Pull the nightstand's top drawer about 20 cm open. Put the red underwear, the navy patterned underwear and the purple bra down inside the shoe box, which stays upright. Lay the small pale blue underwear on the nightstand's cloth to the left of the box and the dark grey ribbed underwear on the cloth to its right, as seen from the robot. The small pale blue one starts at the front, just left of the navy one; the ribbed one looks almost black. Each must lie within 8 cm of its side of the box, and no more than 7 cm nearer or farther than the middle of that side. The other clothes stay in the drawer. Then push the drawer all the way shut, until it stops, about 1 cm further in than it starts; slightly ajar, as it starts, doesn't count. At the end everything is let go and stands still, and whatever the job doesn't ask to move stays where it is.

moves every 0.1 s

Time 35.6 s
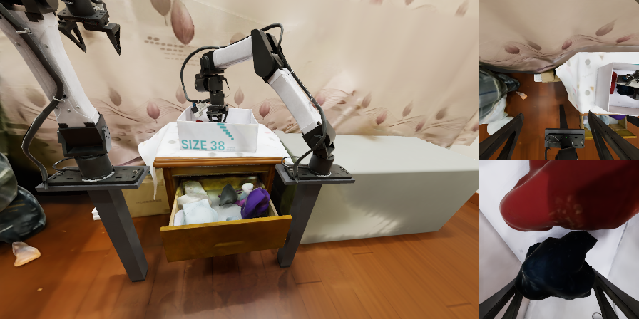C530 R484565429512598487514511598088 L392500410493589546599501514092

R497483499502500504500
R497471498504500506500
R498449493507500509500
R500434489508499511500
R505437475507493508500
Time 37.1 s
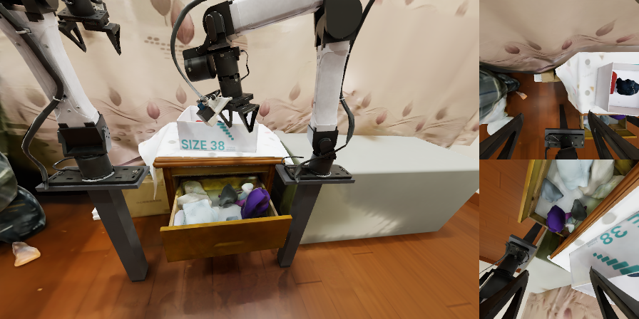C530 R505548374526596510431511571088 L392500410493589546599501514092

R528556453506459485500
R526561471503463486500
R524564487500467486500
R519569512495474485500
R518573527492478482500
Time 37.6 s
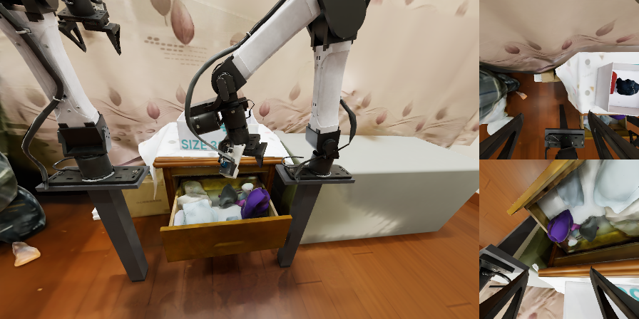C530 R511570364527594522409517539088 L392500410493589546599501514092

R518568530492484482500
R519562525493487484500
R519552513495489488500
R520545507496492490500
R518529502498495491500
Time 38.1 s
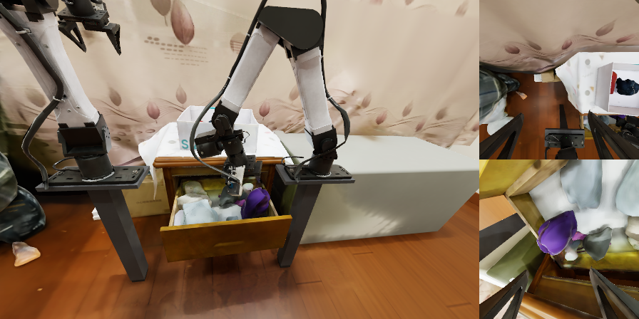C530 R514594373534592518408529526088 L392500410493589546599501514092

R515517501499497492500
R512510500499497494500
R511509500499498494500
R511509500500498494500
R510508500500499494500
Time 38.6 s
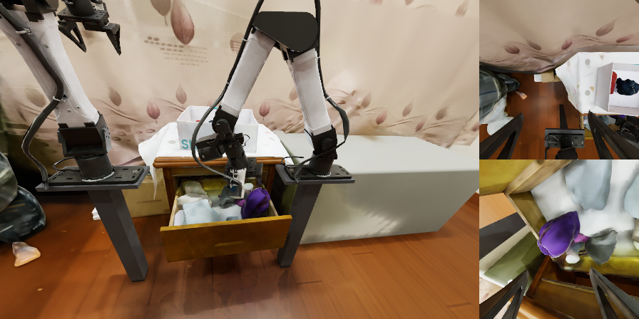C530 R515596373536592518408531524088 L392500410493589546599501514092

R509507500500499495500
R506504500500499497500
R503502500
R502501500
hold
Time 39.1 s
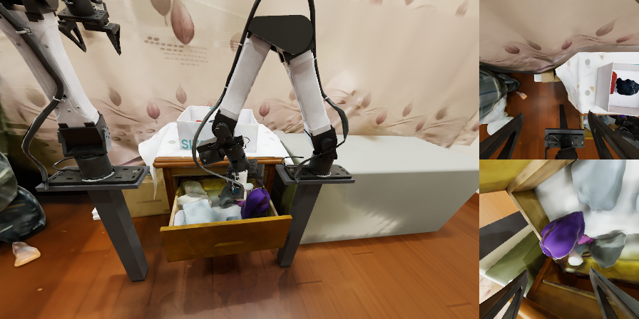C530 R517598373538590519409534523088 L392500410493589546599501514092

hold
hold
R505510505
R509520511
R515530514
R517534514
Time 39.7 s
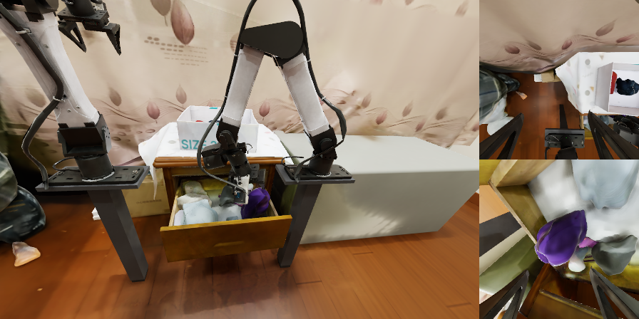C530 R520605376538591518409533524088 L392500410493589546599501514092

R516531510
R514527508
R511523507
R509521507
R506513505
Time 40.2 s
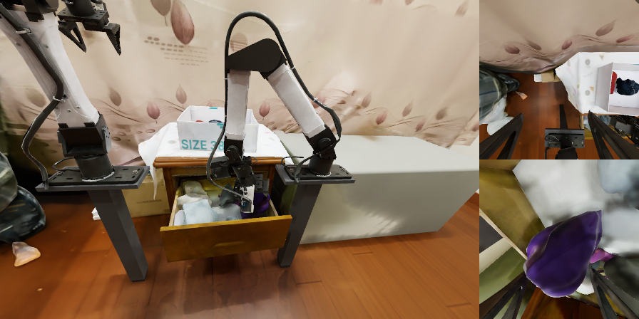C530 R525617379539590518409534523088 L392500410493589546599501514092

R503505503
R499501501500500501495
R498501501500500501495
R498500501500500501491
R498500501500500501491
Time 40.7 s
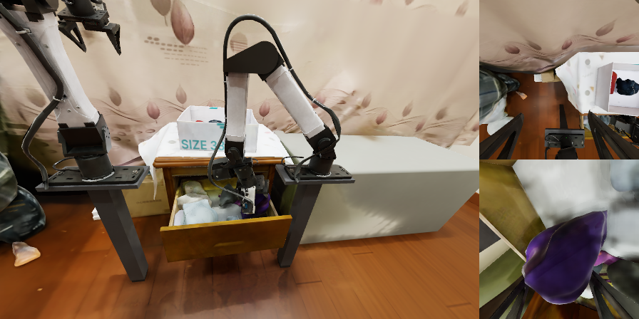C530 R526617379539590518409535522078 L392500410493589546599501514092

R498500501500501501491
R498500501500501501491
R498500501500501501491
R498500500500500500491
R499500500500500500491
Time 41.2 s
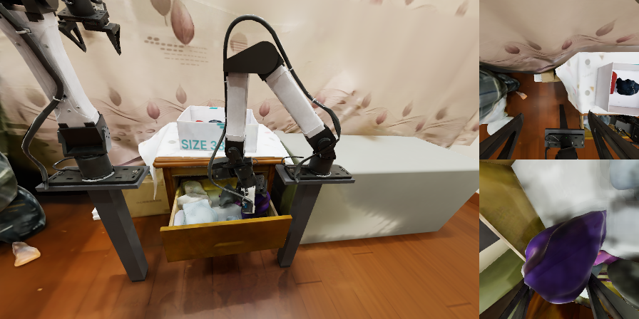C530 R526618379539590518409535523069 L392500410493589546599501514092

R498500500500500500495
R498500500500500500495
R499500500500500500495
R498500500500500500506
hold
